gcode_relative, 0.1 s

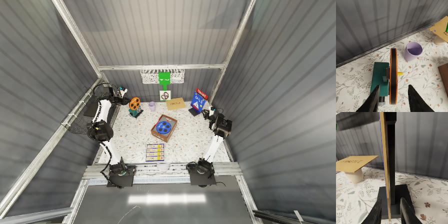R 504 -425 117, 87 50 -1, 49 -86 -13, 28. L 539 308 262, 64 -46 -62, -53 -84 9, 40. Camera -135 -67 901, 63 1 -78, -2 -100 -2

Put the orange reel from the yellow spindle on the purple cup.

T1 G91 G1 X-7.9 Y7.0 Z-1.7 A0.2 B3.2 C-0.8 S27.5
T2 G91 G1 X0.0 Y0.0 Z0.0 A0.0 B0.0 C0.0 S40.5
